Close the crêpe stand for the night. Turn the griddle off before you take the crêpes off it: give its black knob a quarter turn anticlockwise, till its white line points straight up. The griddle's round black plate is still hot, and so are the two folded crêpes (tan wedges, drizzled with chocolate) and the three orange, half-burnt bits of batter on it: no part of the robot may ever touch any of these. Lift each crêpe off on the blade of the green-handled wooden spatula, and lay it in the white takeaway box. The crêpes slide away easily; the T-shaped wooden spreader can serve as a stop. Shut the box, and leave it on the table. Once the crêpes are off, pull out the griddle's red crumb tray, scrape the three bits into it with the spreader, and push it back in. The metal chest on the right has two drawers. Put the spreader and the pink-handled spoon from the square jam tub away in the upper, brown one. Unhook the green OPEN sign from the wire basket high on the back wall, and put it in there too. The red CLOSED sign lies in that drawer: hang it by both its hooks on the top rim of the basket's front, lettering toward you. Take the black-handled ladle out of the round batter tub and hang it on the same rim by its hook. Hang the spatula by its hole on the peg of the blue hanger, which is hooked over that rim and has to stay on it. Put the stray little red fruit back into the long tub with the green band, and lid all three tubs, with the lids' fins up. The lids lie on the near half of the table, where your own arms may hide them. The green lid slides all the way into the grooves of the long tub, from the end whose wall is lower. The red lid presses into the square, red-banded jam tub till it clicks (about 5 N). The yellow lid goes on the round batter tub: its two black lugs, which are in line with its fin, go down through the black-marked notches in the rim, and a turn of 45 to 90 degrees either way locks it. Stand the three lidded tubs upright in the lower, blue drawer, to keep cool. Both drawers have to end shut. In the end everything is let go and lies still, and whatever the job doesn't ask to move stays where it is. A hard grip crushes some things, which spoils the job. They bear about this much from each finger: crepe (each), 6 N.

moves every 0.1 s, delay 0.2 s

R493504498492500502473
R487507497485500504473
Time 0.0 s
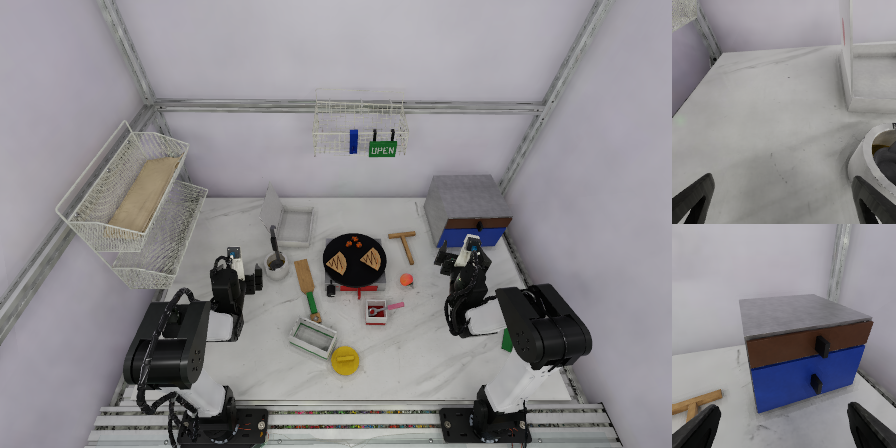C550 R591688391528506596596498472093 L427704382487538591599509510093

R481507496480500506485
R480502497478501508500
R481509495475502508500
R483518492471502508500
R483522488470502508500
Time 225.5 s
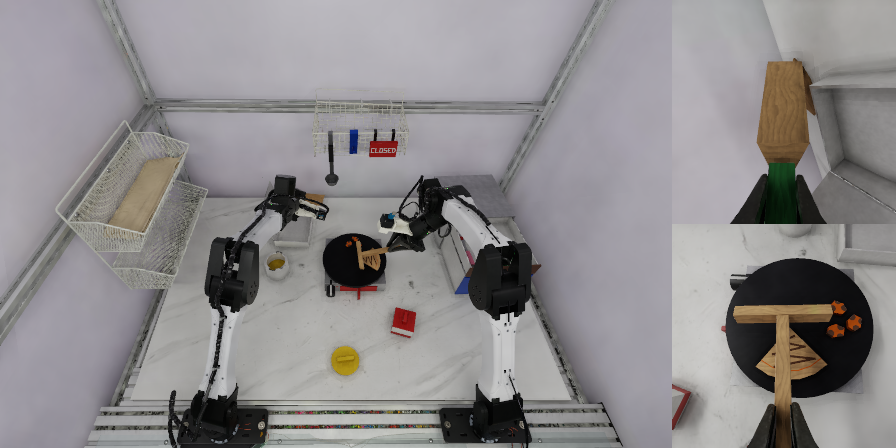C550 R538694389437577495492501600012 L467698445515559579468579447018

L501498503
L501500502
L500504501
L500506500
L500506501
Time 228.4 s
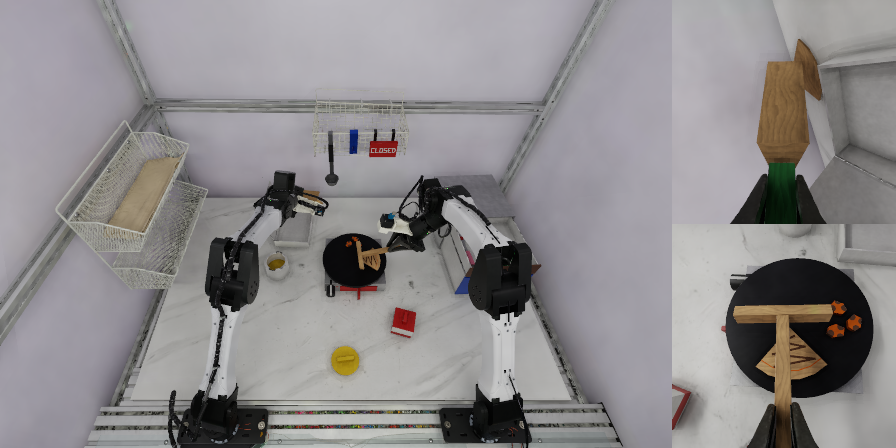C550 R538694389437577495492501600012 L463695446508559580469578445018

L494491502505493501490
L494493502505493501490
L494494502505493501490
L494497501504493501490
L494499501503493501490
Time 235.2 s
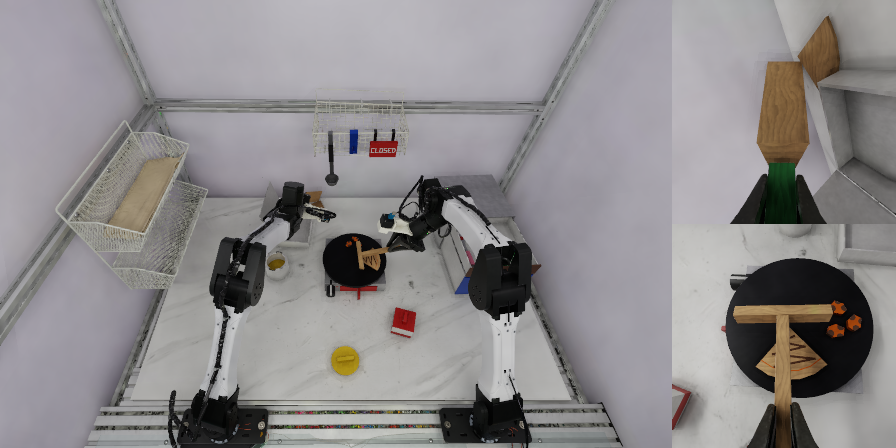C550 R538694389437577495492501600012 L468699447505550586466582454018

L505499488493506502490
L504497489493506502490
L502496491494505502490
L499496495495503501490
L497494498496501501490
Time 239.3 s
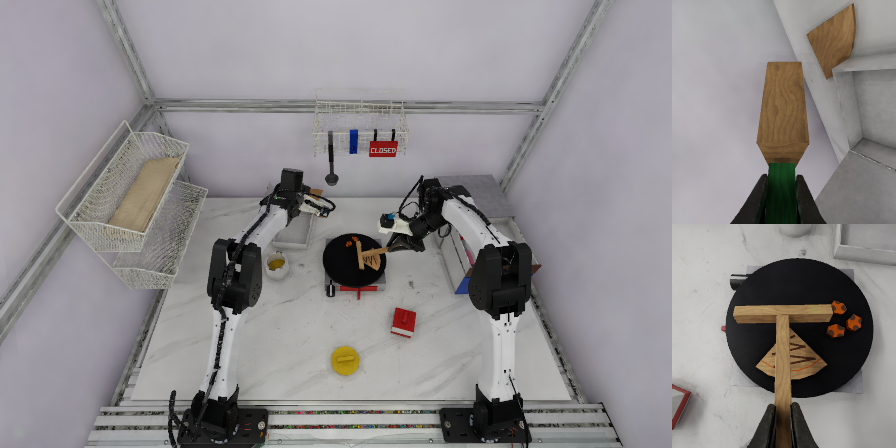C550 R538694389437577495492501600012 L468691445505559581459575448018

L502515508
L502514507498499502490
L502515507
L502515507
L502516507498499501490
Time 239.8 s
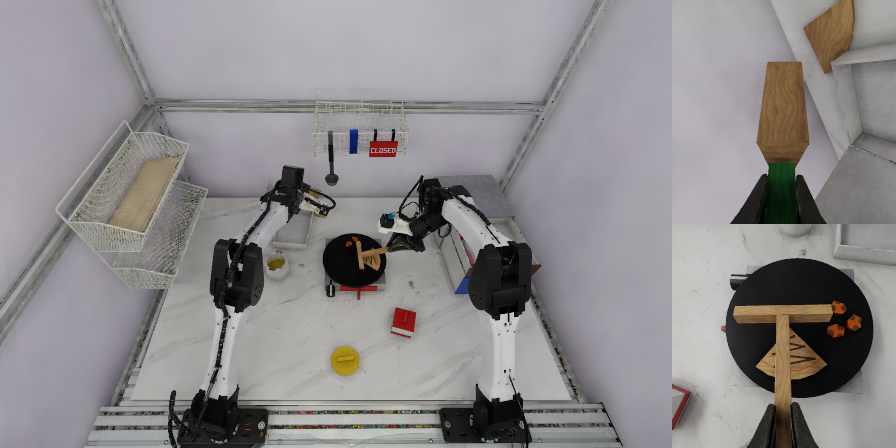C550 R538694389437577495492501600012 L467690446503561579458573446018

L502515508
L502514509498499502490
L502515508
L503515508498499502490
L503517506
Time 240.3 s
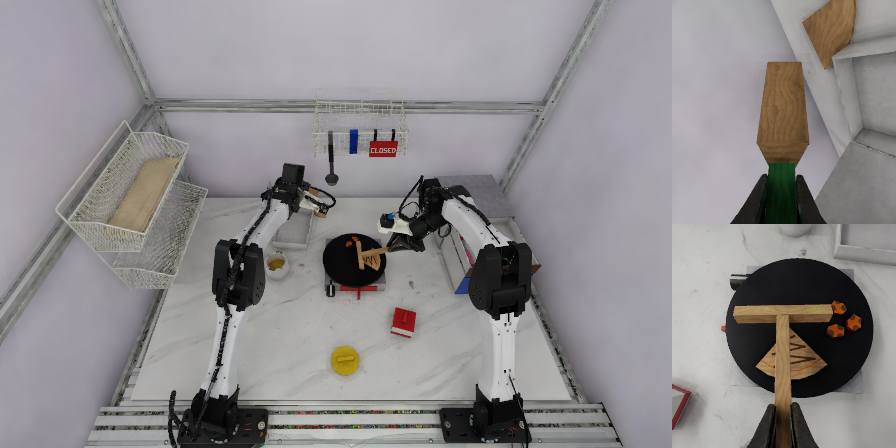C550 R538694389437577495492501600012 L466689447501562579457571444018

L503518505
L504519505
L505518505
L505517506
L504514506
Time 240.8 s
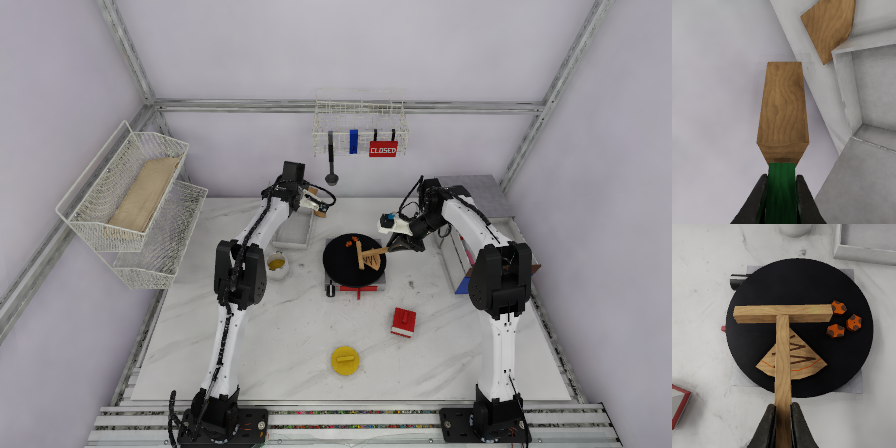C550 R538694389437577495492501600012 L466690447499563578456569443018

L503506505
L503497504
L501497502
L501497502
hold
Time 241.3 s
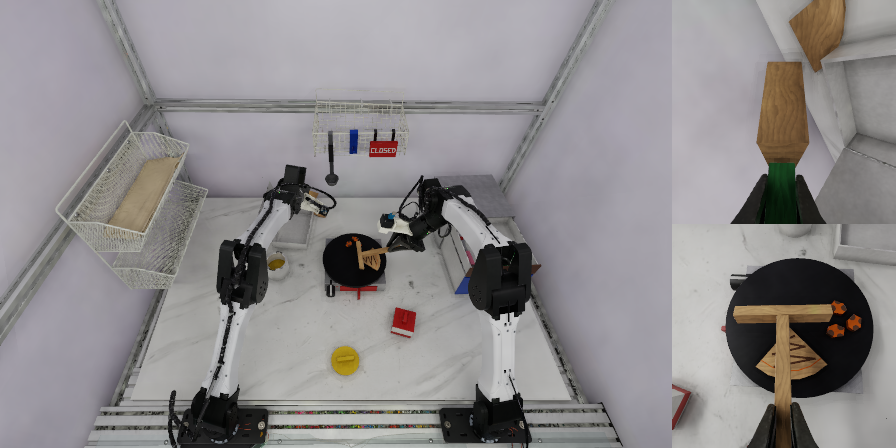C550 R538694389437577495492501600012 L466694448499563577456569443017

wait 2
L501502500
L501504500
L500506500
L500509499
L500511498
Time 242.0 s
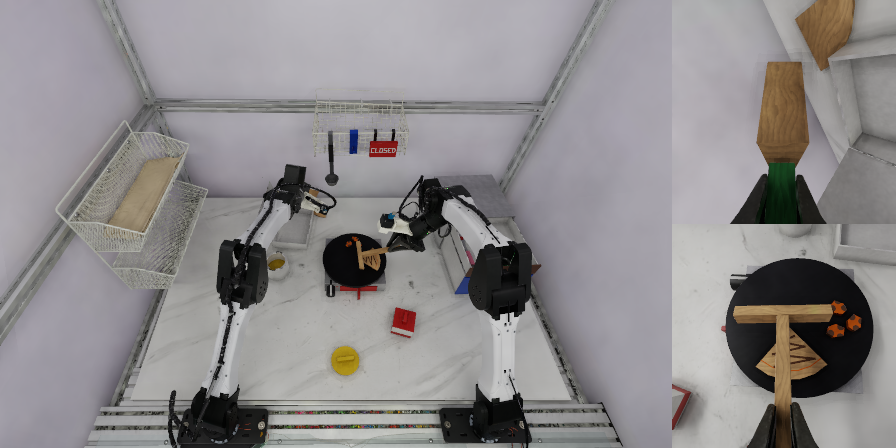C550 R538694389437577495492501600012 L466693449499562578456570444018

L500512497
L500511497
L500511497
L500511497
L500510497
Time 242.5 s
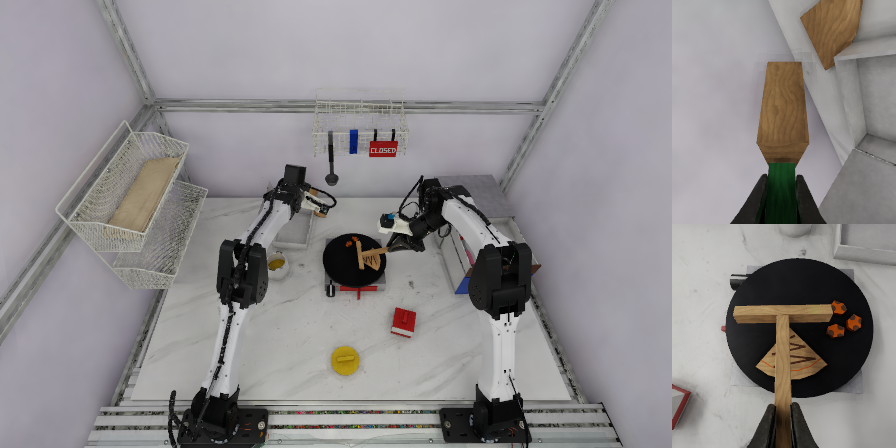C550 R538694389437577495492501600012 L466693449499561579457571445018

L501510495
L502508493
L503504492
L504502488
L505501484496501501490
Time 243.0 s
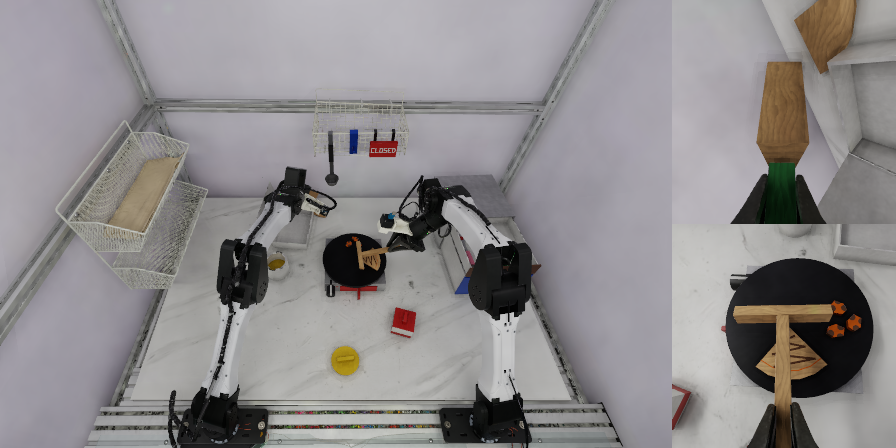C550 R538694389437577495492501600012 L467695450499560580458572445017

L505501481495501501490
L506501480494502501490
L506500478494502501490
L507500477494502502490
L508500477494502502490
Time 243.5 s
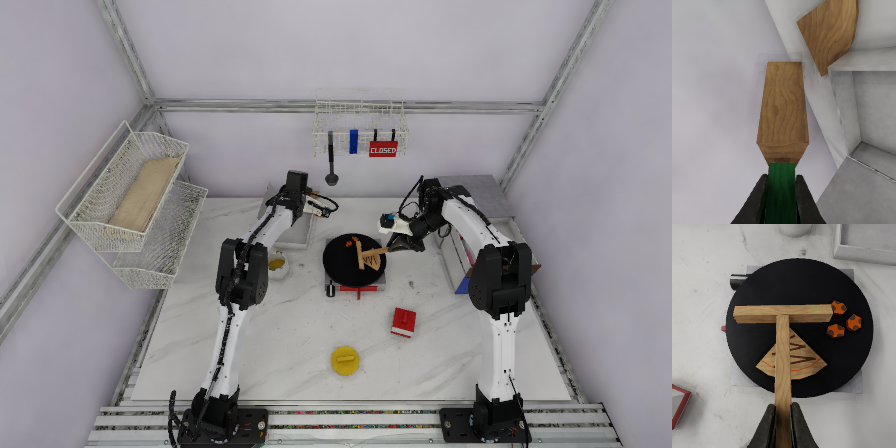C550 R538694389437577495492501600012 L467696448498559581459573446017

L508500477494502502490
L508500478494502501490
L507501478494503501490
L507500478494503501490
L507500478494503501490
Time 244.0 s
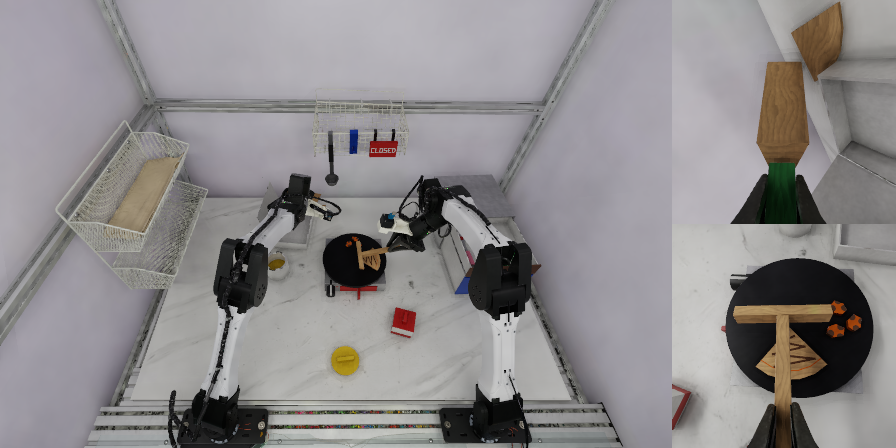C550 R538694389437577495492501600012 L469696444497559581459573446017

L508500477493503501490
L508500477494502501490
L508501477494502501490
L508501477494502502490
L508501477494503502490
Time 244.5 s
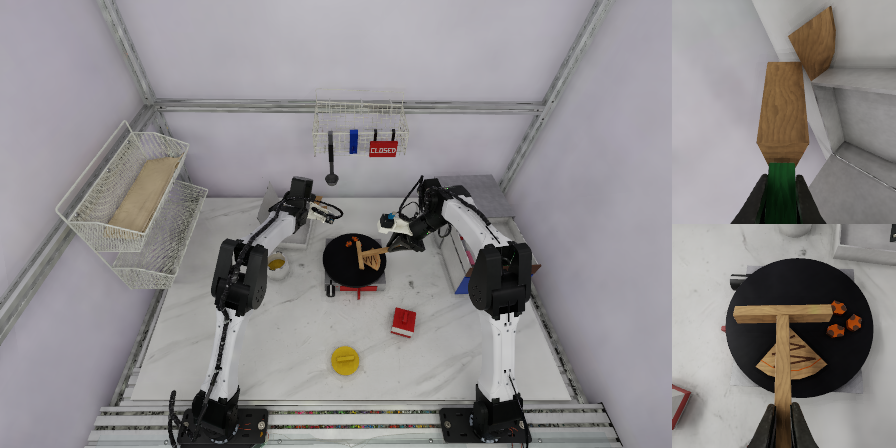C550 R538694389437577495492501600012 L471696440498559581459573446017

L507500478494503502490
L506501478494503501490
L505501481494503501490
L504500484494502501490
L503500486494502501490
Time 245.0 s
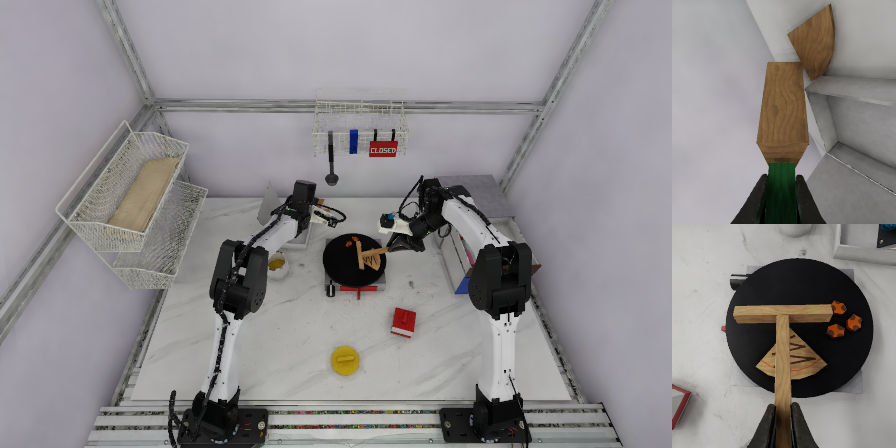C550 R538694389437577495492501600012 L472696437498559581459573446018

L503500486494502501490
L503498488494503502490
L503496489494503502490
L503494491494503502490
L502492493494503501490
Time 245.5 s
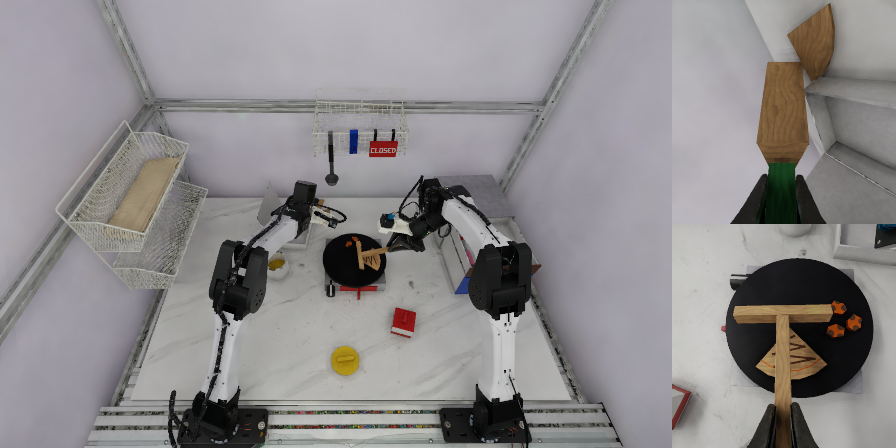C550 R538694389437577495492501600012 L473696437498559581459573445017

L502493494495502501490
L502494495496502501490
L501494496497502501490
L501495496498502501490
L501495496
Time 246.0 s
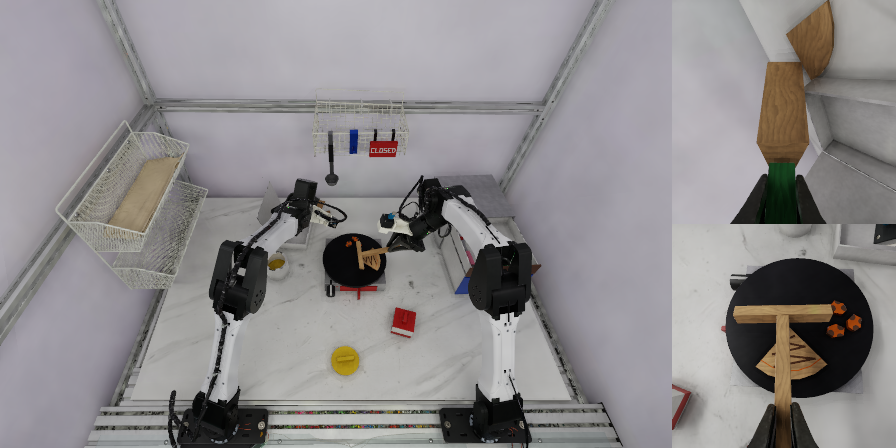C550 R538694389437577495492501600012 L473695436498562579458571443018

L502495496
L502495497
L501495497
L501496497
L501496498
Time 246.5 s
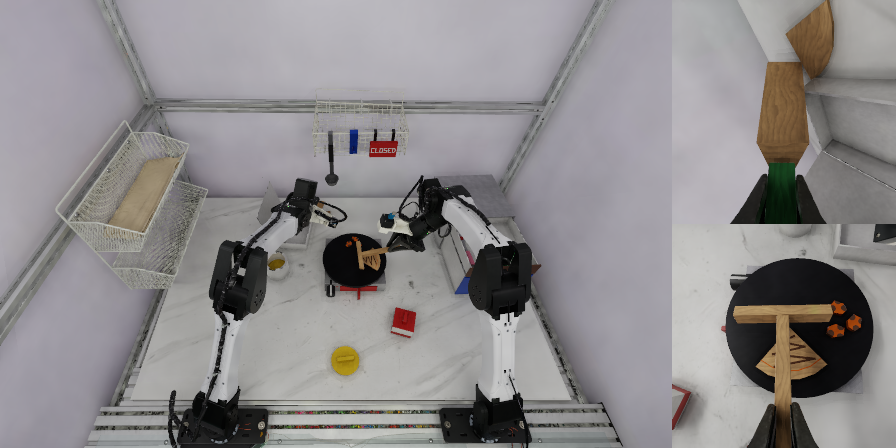C550 R538694389437577495492501600012 L473695436498563578457570443018

L501497498
L500497499
L500497500
L500498501
L500498501
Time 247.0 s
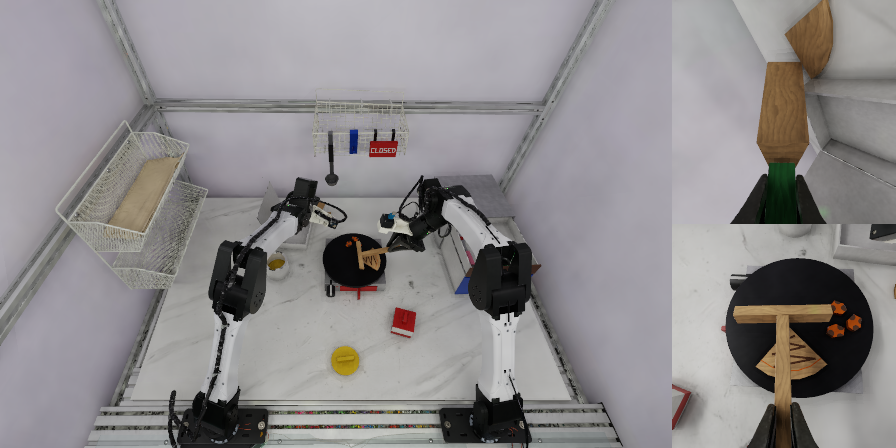C550 R538694389437577495492501600012 L473694435498564577456569442018

L500498501
L500498501
L500498501
L500498501
L500498501
L500498501
L498497505502501498490
L497497509503502497490
L496496511504503496490
L496495514504504496490
L492497513505502496490
L491499512505500495490
L493500510505499495490
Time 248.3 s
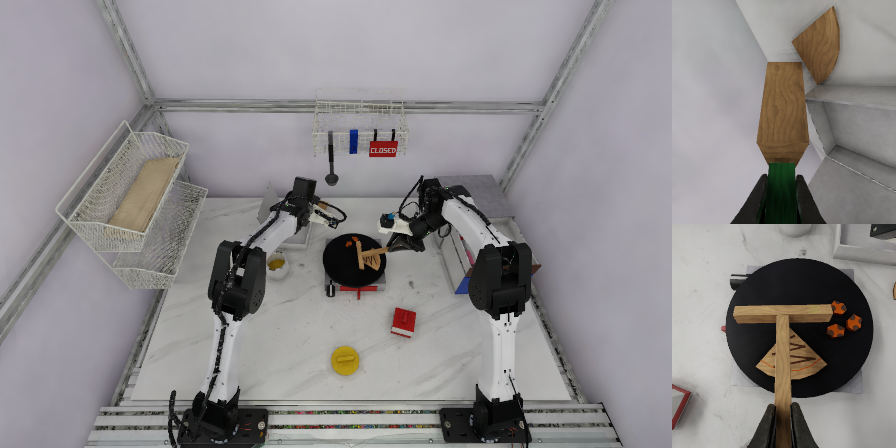C550 R538694389437577495492501600012 L474694436504563577456571445018

L495500508505499494490
L495498508505499493490
L494496509506498493490
L493495508505498492490
L493495508505497492490
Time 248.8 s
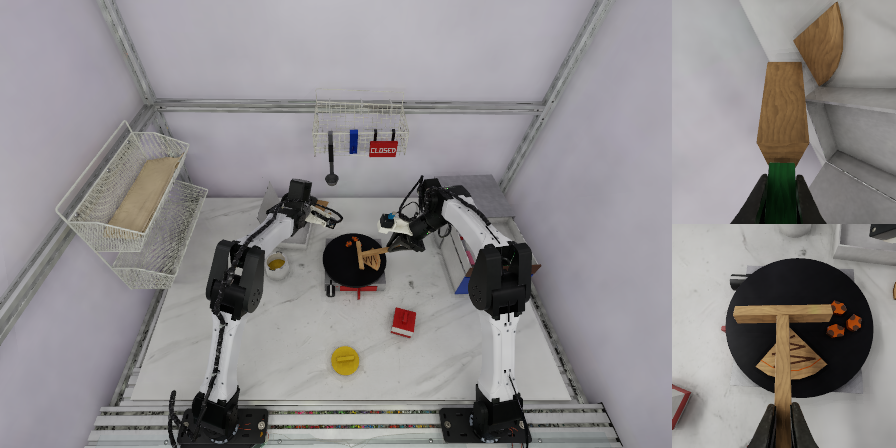C550 R538694389437577495492501600012 L473696437507561579459574447018

L493495507505497492490
L493495507505497491490
L493495507505496490490
L493496507504495488490
L493496507504494487490
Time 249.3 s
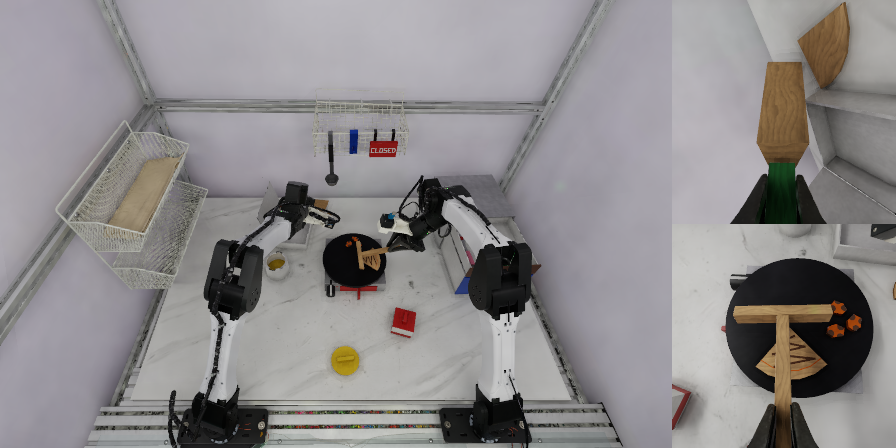C550 R538694389437577495492501600012 L473697437510559580464578448018

L493496507504493486490
L493497507501490483490
L493497507498487480490
L493498506496485477490
L492500506495483476490
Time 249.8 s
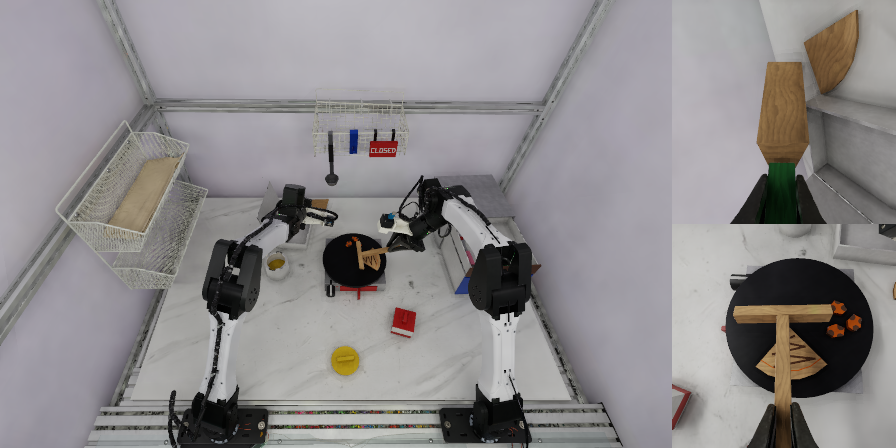C550 R538694389437577495492501600012 L472699437512558580483581444018

L492501507494482476490
L492503508493482476490
L492505508492484478490
L491510507491485480490
L491515505490486482490
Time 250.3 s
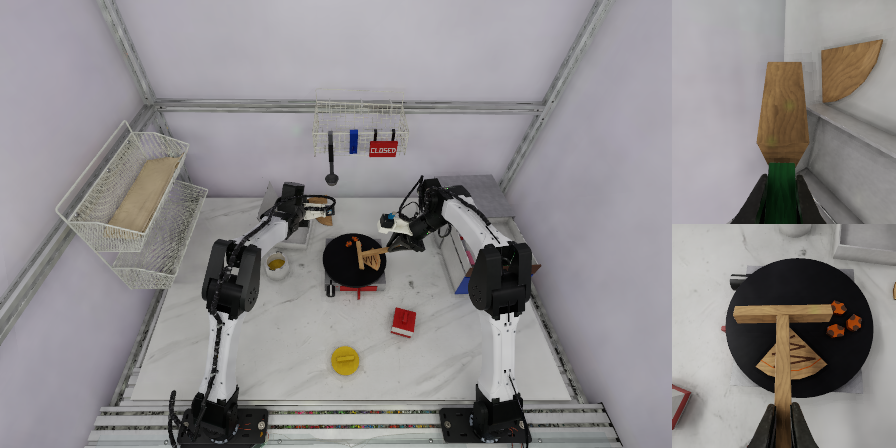C550 R538694389437577495492501600012 L471697437512560579512578439018

L492520505489487483490
L492524504488488483490
L492526505488488484490
L492526504488487484490
L493525504488487484490
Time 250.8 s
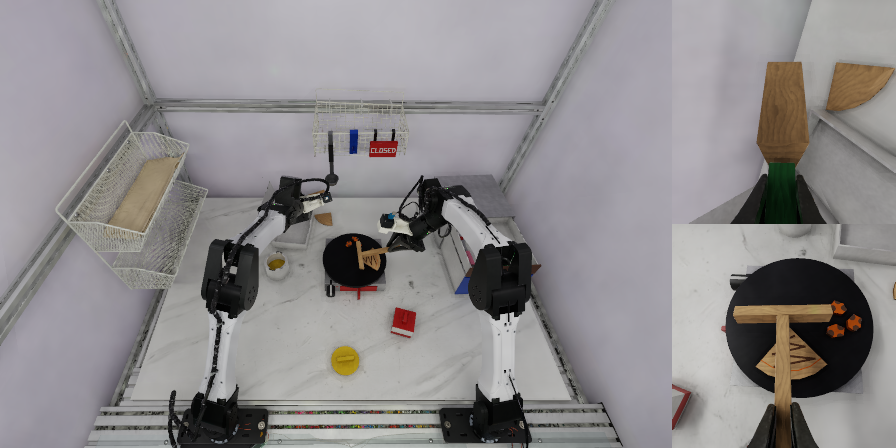C550 R538694389437577495492501600012 L470696437514565575535568435018

L495524502488486483490
L496523501488486483490
L497523500488485483490
L499522500487484484490
L500522500487483484490
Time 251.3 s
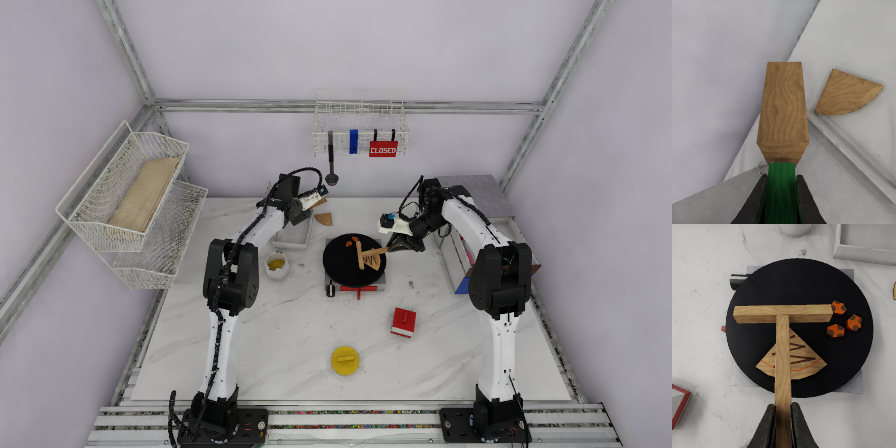C550 R538694389437577495492501600012 L470698437516570570555552435018

L501523499487483484490
L502524496487483484490
L502525496487482484490
L506525494487481483490
L511524492487480483490
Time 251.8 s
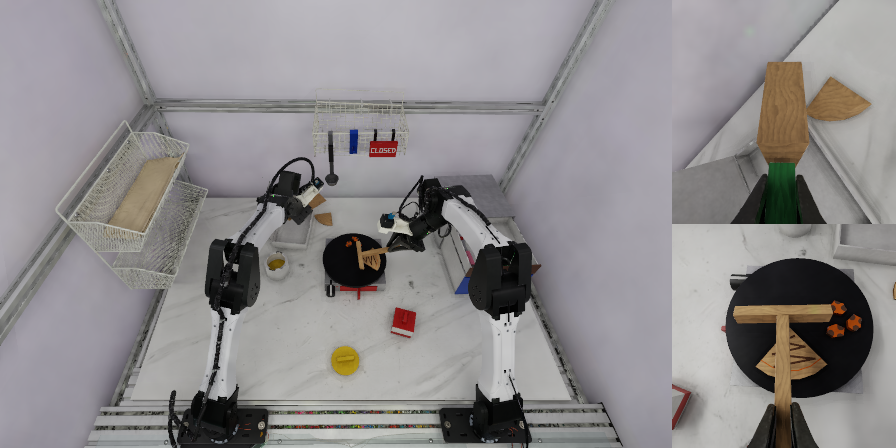C550 R538694389437577495492501600012 L471699435516575564577531444018

L514524490488480484490
L513522491489482486490
L509520493491484488490
L503519496493487492490
L500519497494488493490
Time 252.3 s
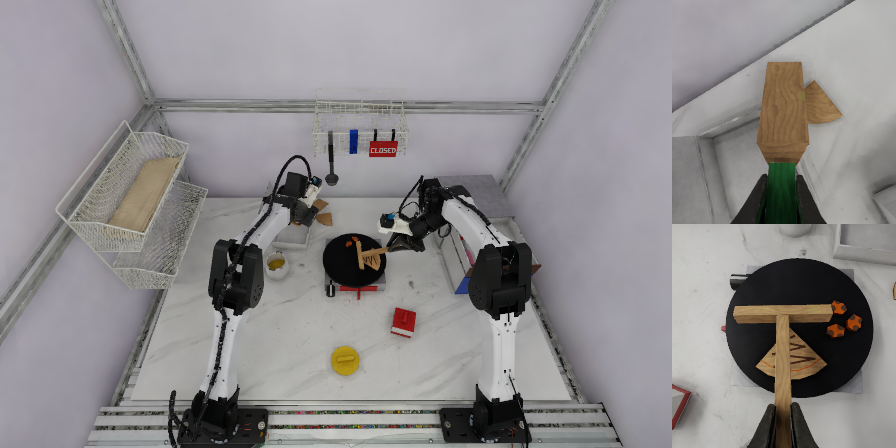C550 R538694389437577495492501600012 L476701431518578560589512457018

L500519495493489494490
L502518494493489494490
L503515494494489494490
L502514496495491496490
L499513497496494498490
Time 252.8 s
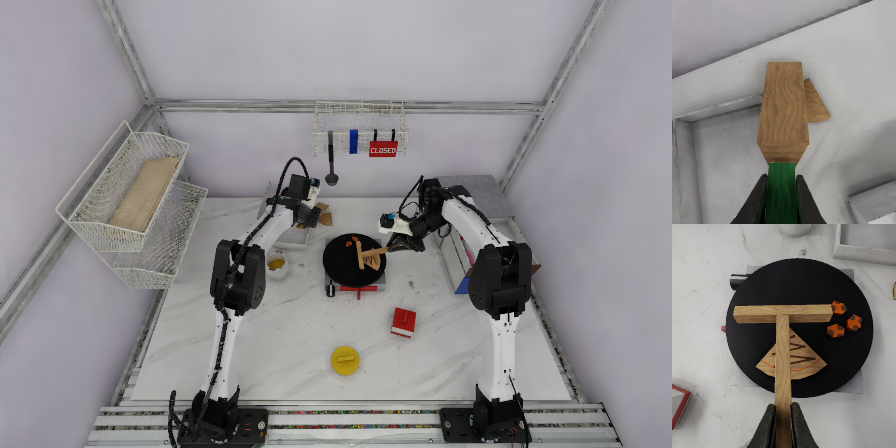C550 R538694389437577495492501600012 L478702429519579558594502467018

L497510500498496499490
L495509501498497500490
L495509501499497500490
L496507502
L496507502
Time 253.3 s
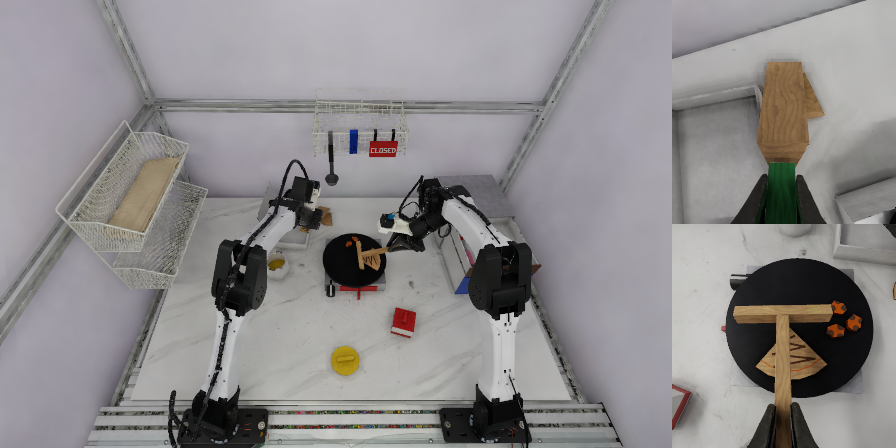C550 R538694389437577495492501600012 L479704428519580556596499470018

L496504503
L497504503
L499504503
L500504502
L500504501
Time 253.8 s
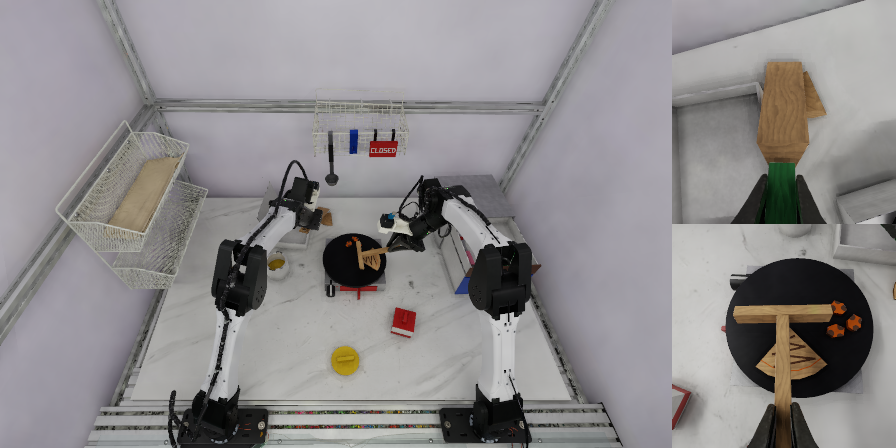C550 R538694389437577495492501600012 L479704428518580557596499472018

L500505500
L500505500
L500505500
L500505499
L500505499
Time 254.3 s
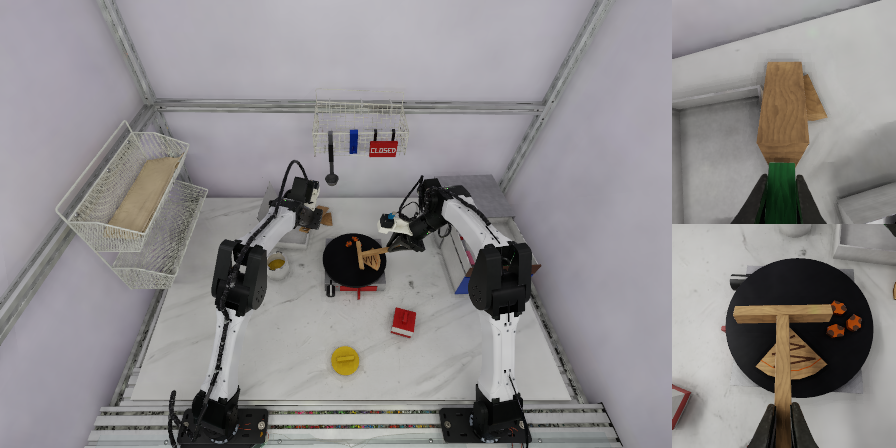C550 R538694389437577495492501600012 L479704428518580557596499472018

L500503499
hold
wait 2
L501503499498500501490
L501505499
L501505498497499501490
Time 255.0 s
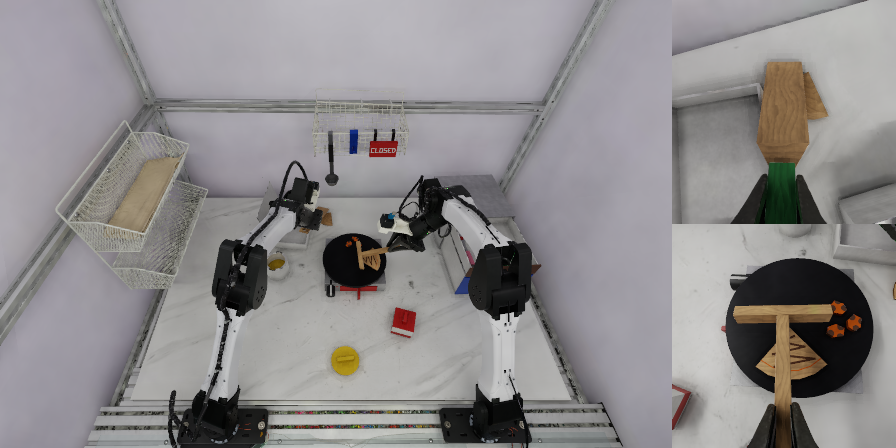C550 R538694389437577495492501600012 L479705428518581557596499472018

L501502498
L501502498
L500502497
L500502497
L500502497
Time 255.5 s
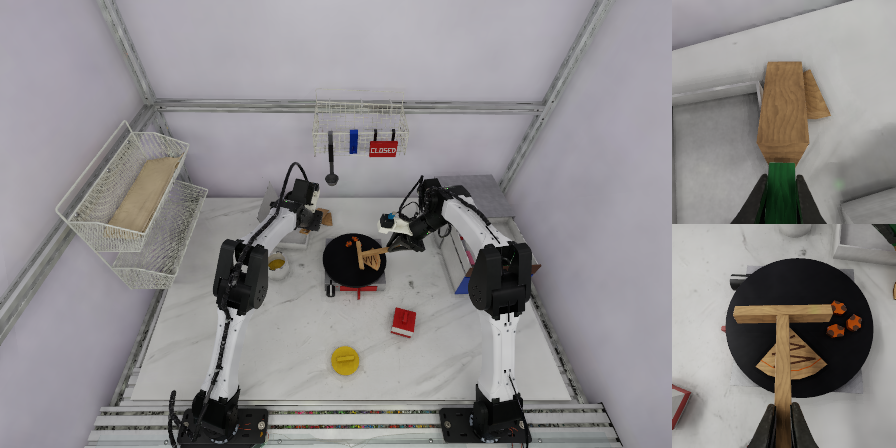C550 R538694389437577495492501600012 L479707428517581556596499473018

L501501493497499501490
L501501489496499501490
L501500484495498501490
L501499480495498502490
L501499476494499502490
L500498473493499502490
L500497470492499502490
L499497469491499502490
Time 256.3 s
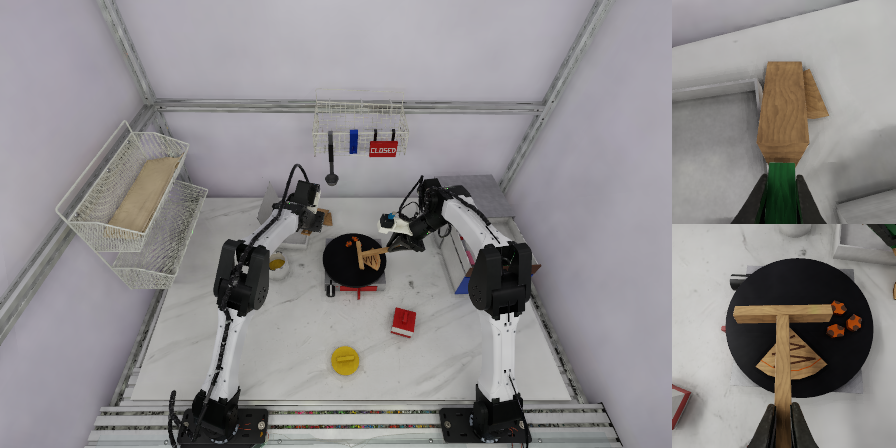C550 R538694389437577495492501600012 L480707427515581557597499476018

L499497468491500502490
L498497467491500502490
L497497466491500502490
L497497466491500502490
L496498467491500503490
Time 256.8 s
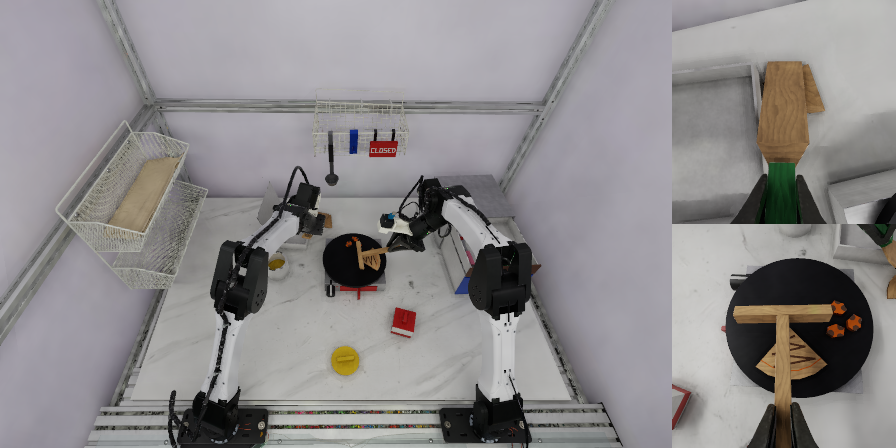C550 R538694389437577495492501600012 L480706422514582555597498478018

L496498468491501503490
L496498467491501503490
L495498466491501503490
L495498465491500503490
L495498466491500503490
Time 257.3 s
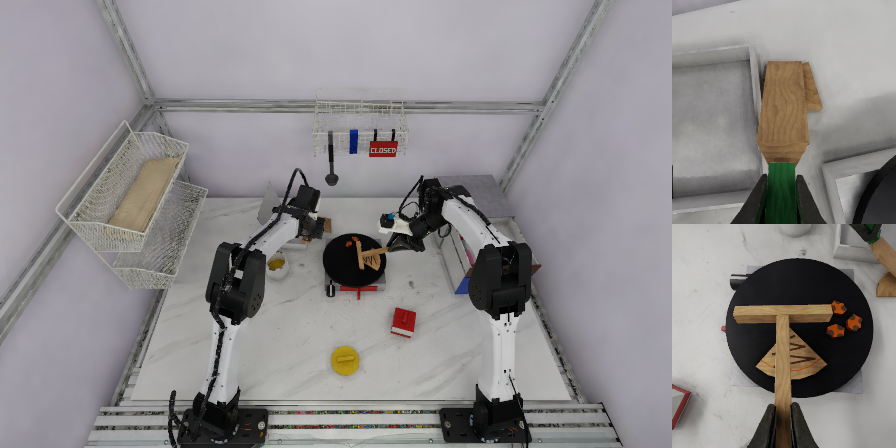C550 R538694389437577495492501600012 L480705416513584553598499478018

L495499467491500502490
L495499468491501502490
L495499470491501502490
L496500474492501502490
L496501476492501502490
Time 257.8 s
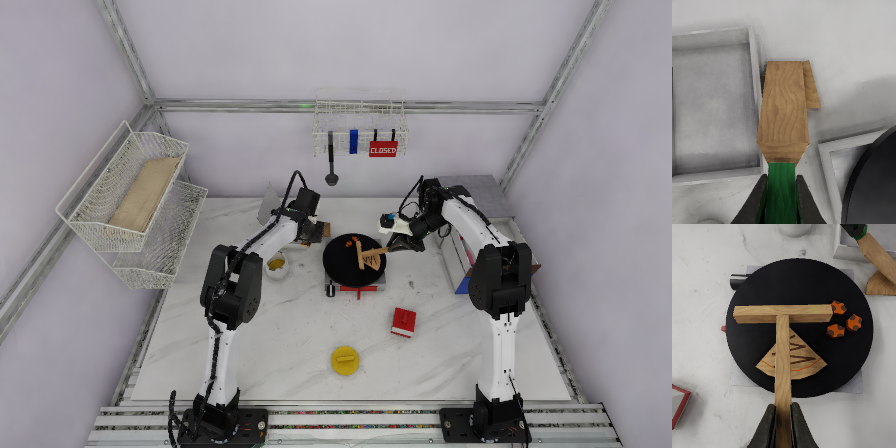C550 R538694389437577495492501600012 L479704412512585551598498479018

L497498478492501502490
L497496479492501502490
L497493480492501502490
L497491481493502502490
L497492482493502502490
L498493483494502502490
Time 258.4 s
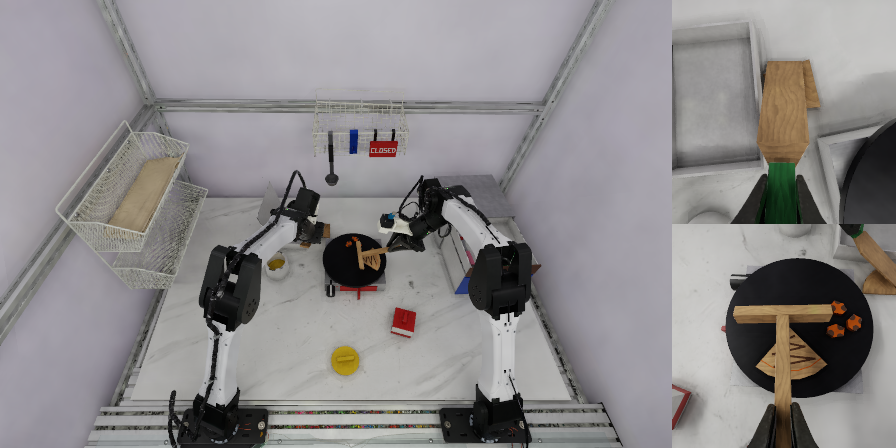C550 R538694389437577495492501600012 L479703411512586550598498480018

L498493483494502502490
L498494484495501502490
L498494484495501502490
L498494485495502502490
L498494485495501501490
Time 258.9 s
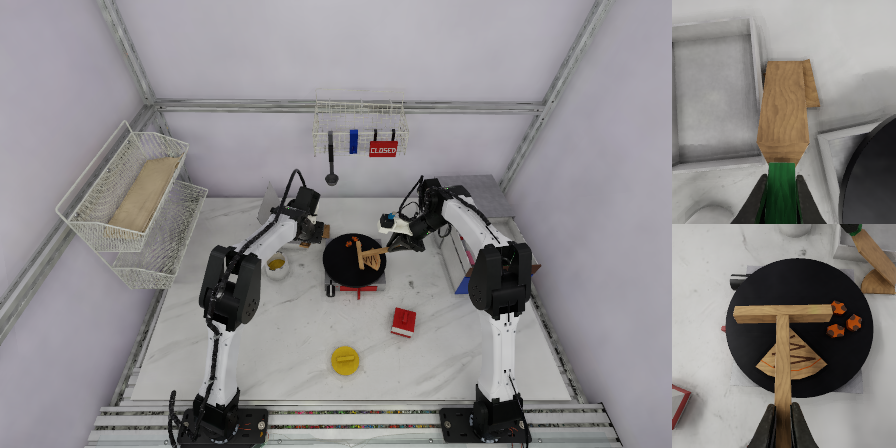C550 R538694389437577495492501600012 L479703410511586549598499480018

L498495488496501501490
L499497492
L500499496
hold
hold
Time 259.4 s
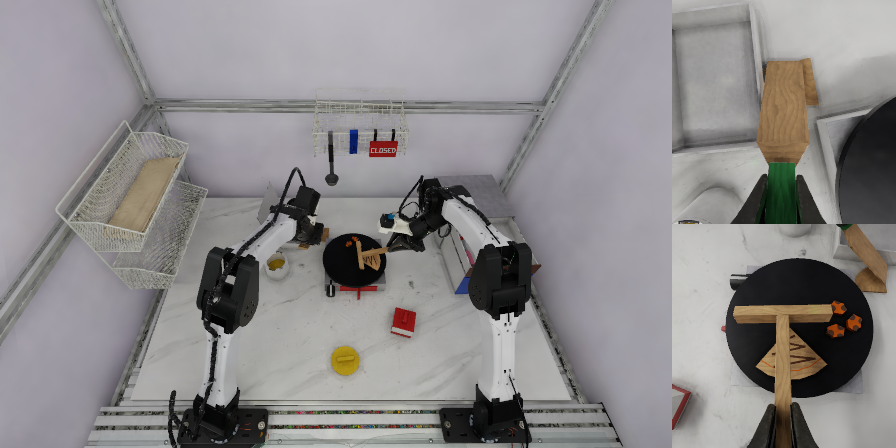C550 R538694389437577495492501600012 L478701406510589545598499479018

hold
L500500504500502500490
L499499507500503500490
L499499511500504500490
L499500516501504500490
L500503519502504500490
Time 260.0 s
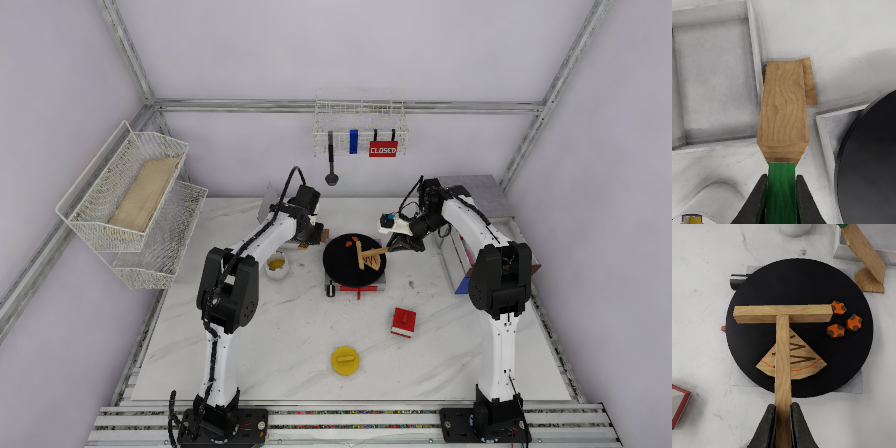C550 R538694389437577495492501600012 L479700405511590543597499476018

L498508521502503500490
L498512518
L498513518
L499512516
L500513516503500499490
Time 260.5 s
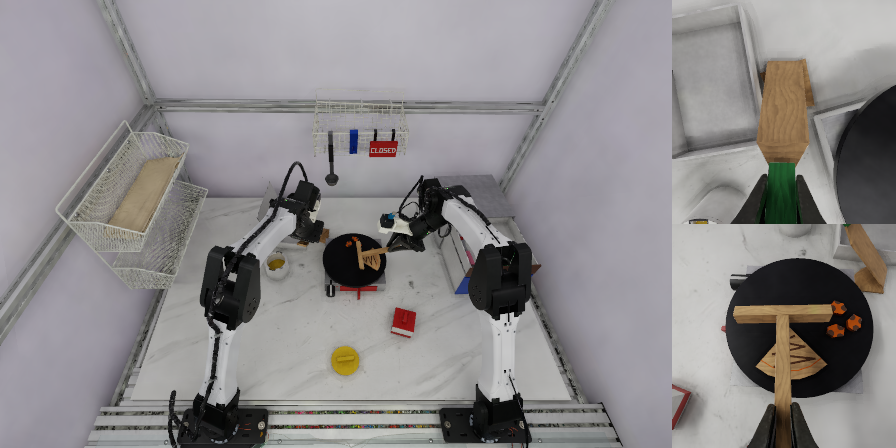C550 R538694389437577495492501600012 L479700407512590541596500472018

L500513516
L500512516
L500511515
L499510514
L499510513
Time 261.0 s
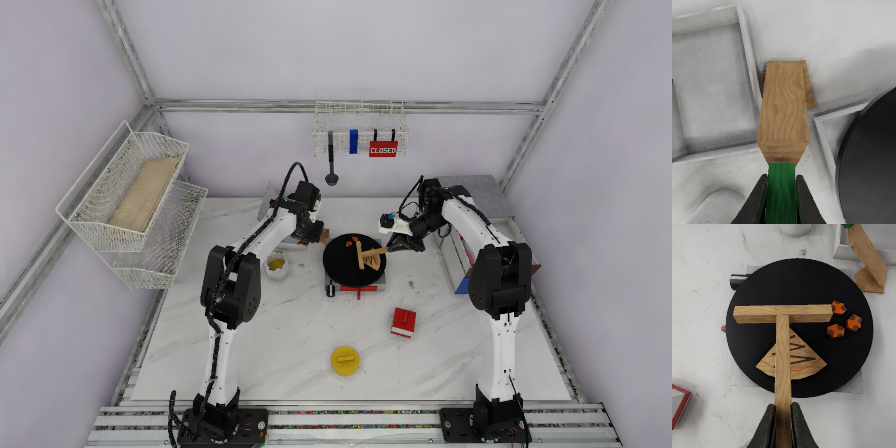C550 R538694389437577495492501600012 L479701408512590541596500472018

L499510512502499499490
L498508506500499499490
L497505500499499500490
L496504496498499500490
L495503492497499501490
L494503488496498501490
L493502485495498501490
L493501481494498502490
L493501478493498502490
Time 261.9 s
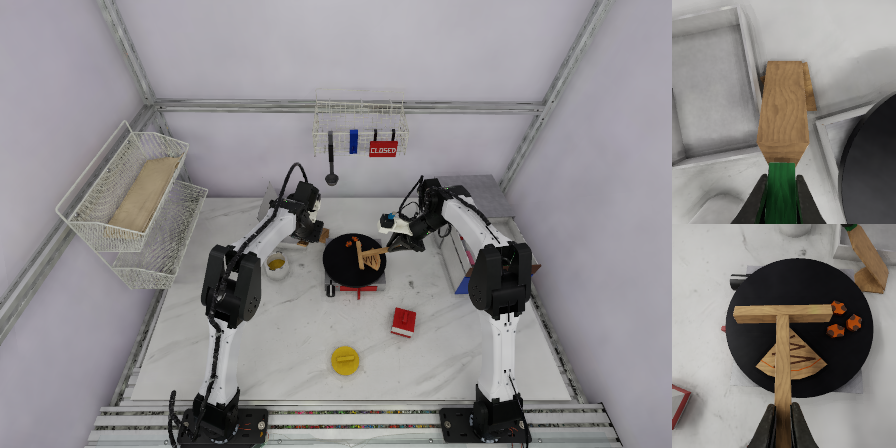C550 R538694389437577495492501600012 L479702408513590541596500472018

L493501477493497502490
L493501477493496502490
L493502477492496502490
L495502476492496502490
L496503475493496502490
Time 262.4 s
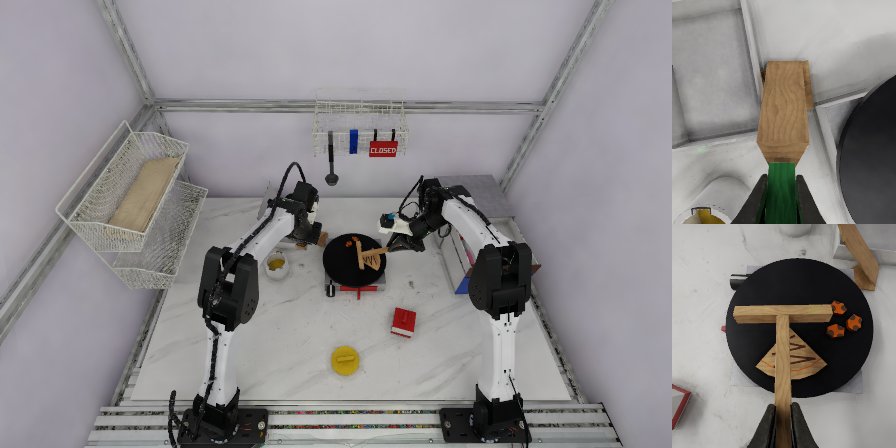C550 R538694389437577495492501600012 L477700404512592538596499473018

L496502474493497502490
L496503474493497502490
L496504475494497502490
L496505475494497503490
L497505475494498503490
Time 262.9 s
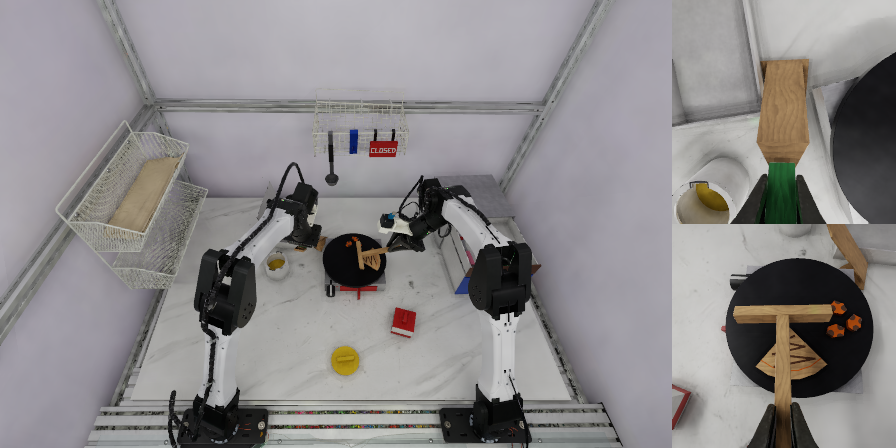C550 R538694389437577495492501600012 L477699399511593535597498475018

L497505476494498502490
L496506475494498502490
L496506474494498502490
L497506474494498502490
L497507475494497502490
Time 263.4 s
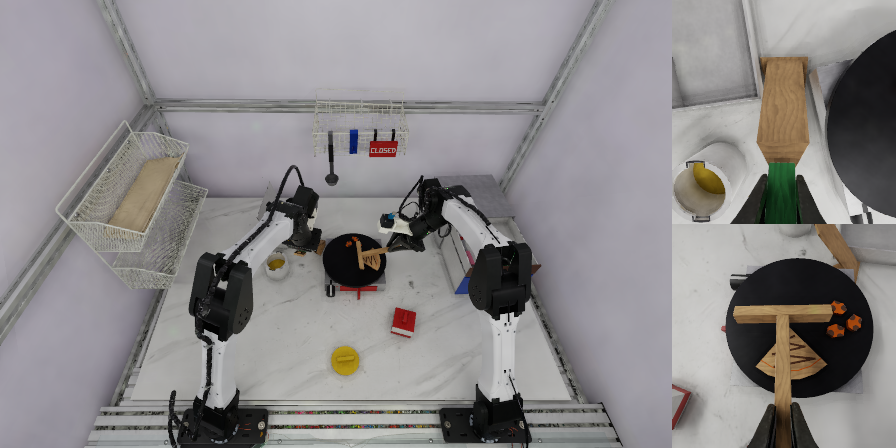C550 R538694389437577495492501600012 L477698394510594533597498476018

L497507475494497502490
L497507475494497502490
L496507476494498502490
L496507479494498502490
L496508483495498502490
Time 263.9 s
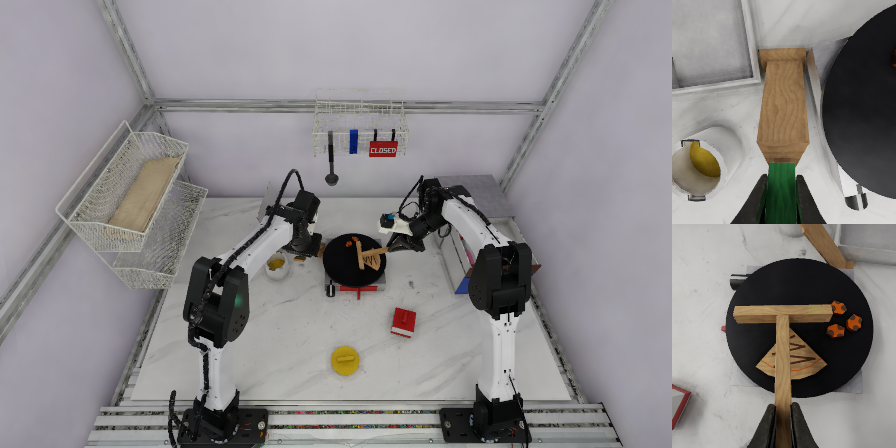C550 R538694389437577495492501600012 L477697388509594532597499476018

L496508486495498502490
L497505488495498502490
L497503490495498502490
L498501492495498502490
L498499494495498501490
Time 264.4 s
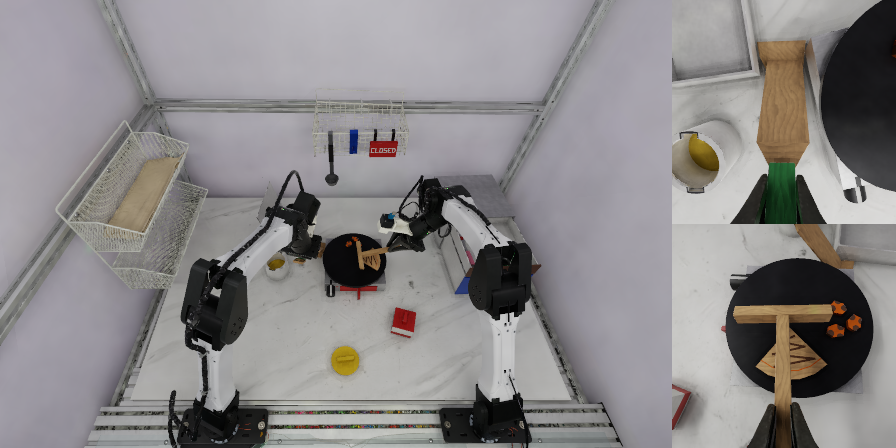C550 R538694389437577495492501600012 L477697387509595531597499477018

L499501496496498501490
L501502500
L501504503
L502504504
L502504505
